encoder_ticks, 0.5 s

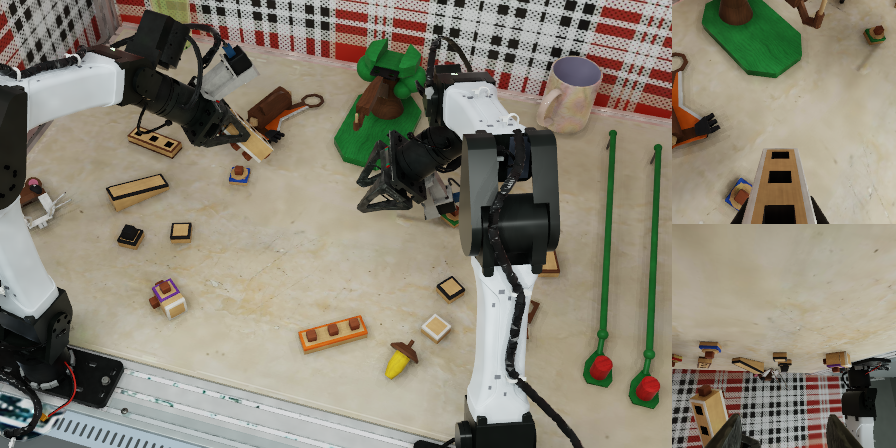R joints 19 119 96 -64 -45 96, 344 -58 113, -20 67 -71, -96 -27 1, 50. L joints -9 93 67 -27 30 26, 390 157 145, 42 -58 -70, -74 -66 10, 31. Camera -397 -216 952, 62 17 -77, 27 -96 0
2269,3403,3146,1317,1536,3138,50,1945,3108,2807,1736,2392,2347,31

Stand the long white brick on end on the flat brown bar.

2266,3392,3152,1310,1536,3139,50,2089,3270,3124,1385,2195,2293,0
